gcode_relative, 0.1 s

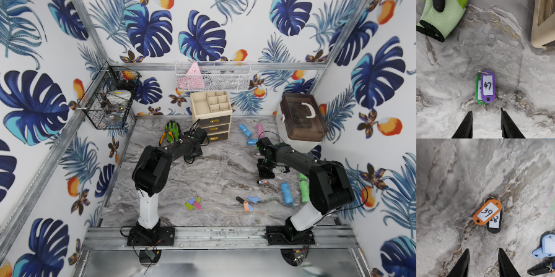R 273 -223 62, 4 1 -100, -100 1 -4, 33. L 408 152 58, 39 16 -91, 34 -94 -2, 33. Camera -131 62 892, 62 -1 -79, -1 -100 0

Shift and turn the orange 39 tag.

T1 G91 G1 X-0.3 Y0.2 Z-0.1 A0.1 B0.0 C0.2 S32.1
T2 G91 G1 X0.0 Y0.0 Z0.0 A0.0 B0.0 C0.0 S32.1
